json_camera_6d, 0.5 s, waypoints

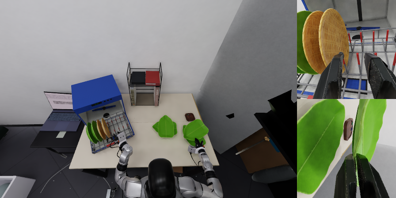R 393 337 962, -2 -49 87, -7 -87 -49, 4. L -248 267 892, -63 -50 59, 77 -33 54, 27. Camera 1051, 1 -65 -76
{"right": {"position": [0.393, 0.337, 0.962], "rotation": [-0.997, 0.070, 0.017, -0.069, -0.871, -0.486], "gripper": 0.004}, "left": {"position": [-0.248, 0.267, 0.892], "rotation": [0.076, -0.800, -0.595, 0.774, -0.329, 0.541], "gripper": 0.027}}

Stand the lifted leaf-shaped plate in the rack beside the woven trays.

{"right": {"position": [0.297, 0.296, 0.977], "rotation": [-0.995, 0.074, -0.061, 0.016, -0.496, -0.868], "gripper": 0.000}, "left": {"position": [-0.094, 0.252, 0.926], "rotation": [-0.008, -0.768, -0.641, 0.999, -0.038, 0.033], "gripper": 0.027}}
